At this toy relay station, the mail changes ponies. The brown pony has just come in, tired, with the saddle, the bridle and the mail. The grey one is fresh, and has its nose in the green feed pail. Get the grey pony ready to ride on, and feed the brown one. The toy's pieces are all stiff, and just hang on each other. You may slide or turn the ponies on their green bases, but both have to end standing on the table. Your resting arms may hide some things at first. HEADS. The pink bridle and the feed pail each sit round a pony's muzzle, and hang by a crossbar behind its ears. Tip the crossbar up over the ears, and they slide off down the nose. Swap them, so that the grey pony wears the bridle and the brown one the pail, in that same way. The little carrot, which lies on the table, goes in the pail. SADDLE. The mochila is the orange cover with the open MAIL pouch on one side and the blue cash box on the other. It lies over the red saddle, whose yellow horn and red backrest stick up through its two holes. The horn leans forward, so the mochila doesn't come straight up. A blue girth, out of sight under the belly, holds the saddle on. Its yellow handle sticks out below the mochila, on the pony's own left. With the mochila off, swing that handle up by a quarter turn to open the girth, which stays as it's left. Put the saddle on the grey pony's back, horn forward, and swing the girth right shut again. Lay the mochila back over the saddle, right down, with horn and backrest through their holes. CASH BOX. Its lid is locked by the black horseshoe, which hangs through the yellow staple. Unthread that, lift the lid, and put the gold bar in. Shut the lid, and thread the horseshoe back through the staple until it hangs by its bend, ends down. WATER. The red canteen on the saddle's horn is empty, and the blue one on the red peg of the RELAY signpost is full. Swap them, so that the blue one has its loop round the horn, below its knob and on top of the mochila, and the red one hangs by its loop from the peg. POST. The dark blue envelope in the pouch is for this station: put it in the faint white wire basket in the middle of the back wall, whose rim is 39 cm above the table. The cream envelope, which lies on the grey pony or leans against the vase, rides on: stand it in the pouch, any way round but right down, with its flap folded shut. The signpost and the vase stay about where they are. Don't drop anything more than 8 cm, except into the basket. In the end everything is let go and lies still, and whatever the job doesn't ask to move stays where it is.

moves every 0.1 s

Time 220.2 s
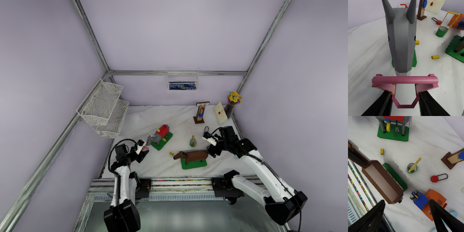C551 R559678332458583537554490584084 L454699335553556564578499437045

L504492515
L502487517502497501490
L502484517503497501490
L501481517504497501490
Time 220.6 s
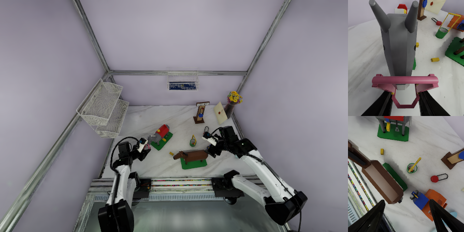C551 R559678332458583537554490584084 L456698338553557563578498437045

L500477517506497501490
L500477516506497500490
L501477515506498500490
L501477515505498500490
